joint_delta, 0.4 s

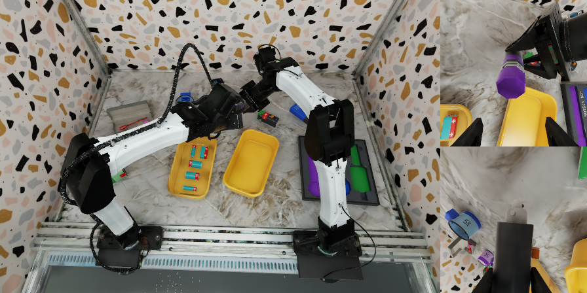R joints 22 129 116 -58 -26 67, 449 -47 121, 11 51 -86, -63 -63 -45, 39. L joints -48 96 78 -30 -14 -44, 341 -3 199, 62 -31 -72, -8 -94 34, 64. Camera -136 0 842, 50 3 -87, 3 -100 -2

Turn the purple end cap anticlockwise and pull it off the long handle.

R500493492488480499483 L503497500517489502501
